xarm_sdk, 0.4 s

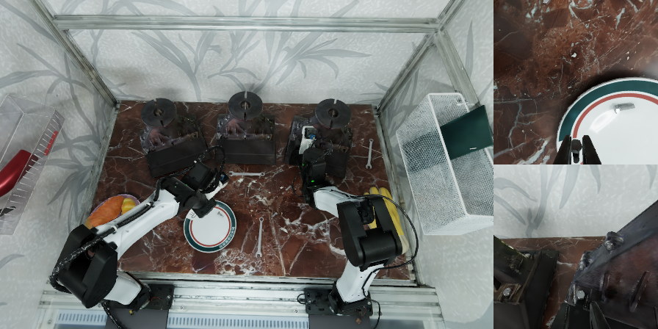R 510 -200 117, 95 9 -31, 7 -99 -7, 19. L 294 122 69, 23 -12 -97, -72 -68 -9, 10. Camera 28 -32 927, 43 2 -90, 3 -100 -1
right.set_servo_cartesian([509.9, -200.1, 117.1, -166.5, -71.5, -8.8])
right.set_gripper_position(171)
left.set_servo_cartesian([293.8, 122.0, 68.6, -174.5, -14.0, -48.0])
left.set_gripper_position(87)

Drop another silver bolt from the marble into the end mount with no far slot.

right.set_servo_cartesian([446.3, -190.1, 106.1, -164.4, -52.8, -21.7])
right.set_gripper_position(216)
left.set_servo_cartesian([366.0, 127.9, 116.6, -168.0, -33.7, -40.7])
left.set_gripper_position(0)
